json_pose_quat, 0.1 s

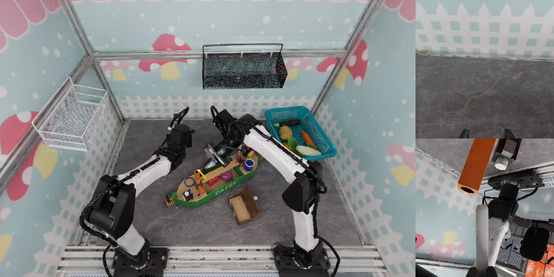R 248 69 256, -38 70 -60, -71 -64 -30, 7. L 464 175 210, 90 10 -42, 9 -100 -4, 24. Camera -118 47 886, 63 0 -78, 0 -100 0
{"right": {"position": [0.248, 0.069, 0.256], "rotation": [0.298, -0.841, 0.304, 0.334], "gripper": 0.007}, "left": {"position": [0.464, 0.175, 0.210], "rotation": [0.041, -0.841, -0.027, -0.538], "gripper": 0.024}}

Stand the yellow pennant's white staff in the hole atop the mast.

{"right": {"position": [0.254, 0.077, 0.275], "rotation": [0.297, -0.771, 0.357, 0.437], "gripper": 0.000}}
